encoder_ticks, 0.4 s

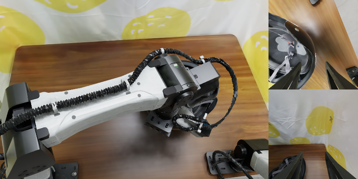R joints 0 43 78 -50 0 0, 226 -312 428, 96 0 -26, 0 -100 0, 57. L joints -71 109 100 -74 2 52, 120 -58 152, 0 -13 -99, -84 54 -7, 61. Camera -31 60 674, 43 -7 -90, -8 -100 4
2046,2533,2931,1478,2044,2047,57,1240,3292,3190,1206,2076,2642,61

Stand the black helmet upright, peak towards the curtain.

2047,2533,2931,1478,2044,2046,57,1226,3326,3149,1268,2028,2621,57
